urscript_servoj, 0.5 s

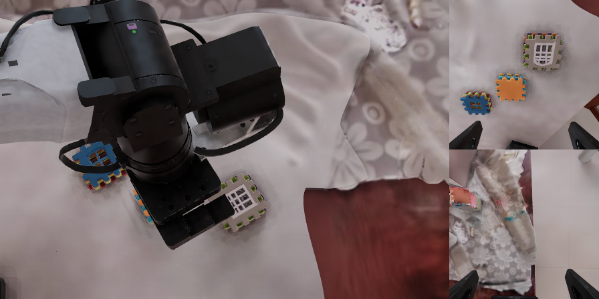R joints -12 76 98 -85 -7 -11, 270 -438 310, 45 2 -89, 1 -100 -2, 95. L joints -75 103 80 -70 -1 -10, 83 96 104, 0 6 -100, -91 -41 -2, 94. Camera -118 13 711, 36 4 -93, -11 -99 -9
servoj([-0.2133, 1.3332, 1.7045, -1.4854, -0.1209, -0.2004]) # right
rq_move(0) # right
servoj([-1.3066, 1.7923, 1.3984, -1.2301, -0.0101, -0.1680]) # left
rq_move(2) # left

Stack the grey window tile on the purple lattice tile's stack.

servoj([-1.2932, 1.7304, 1.3546, -1.2112, -0.0083, -0.1445]) # left
rq_move(0) # left
